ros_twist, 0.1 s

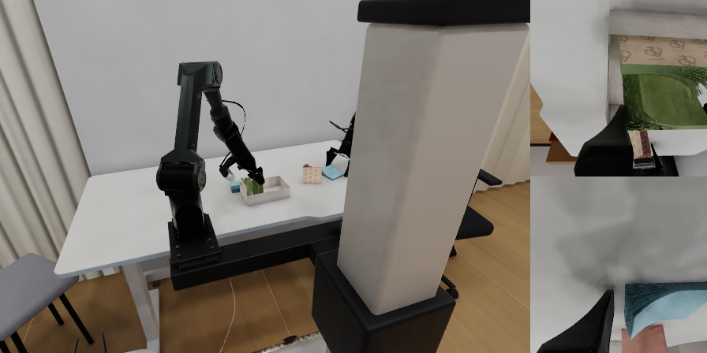R 407 -342 16, -17 47 -87, -94 -33 0, 99. L 335 41 88, 6 -46 -88, 99 12 1, 73. Camera -637 305 638, 84 -26 -48, -30 -95 -2

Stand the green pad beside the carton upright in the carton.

right_twist: {linear: {x: 0.000, y: 0.000, z: 0.000}, angular: {x: 0.00, y: 0.00, z: 0.00}}
right_gripper: {position: 0.100}
left_twist: {linear: {x: -0.003, y: 0.003, z: -0.004}, angular: {x: 0.00, y: 0.00, z: 0.00}}
left_gripper: {position: 0.033}
